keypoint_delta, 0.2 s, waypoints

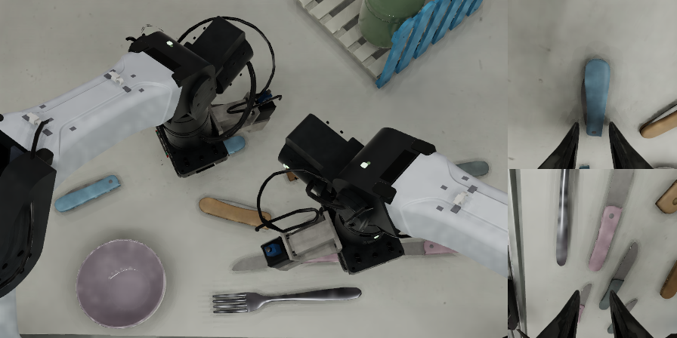R 115 793 173, 3 100 -2, -35 3 94, 35. L -90 836 304, -1 100 0, 42 0 -91, 36. Camera 853, -1 95 32, 100 1 0

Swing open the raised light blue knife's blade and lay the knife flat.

R500500500501500496499500504 L500486499502500496498500504
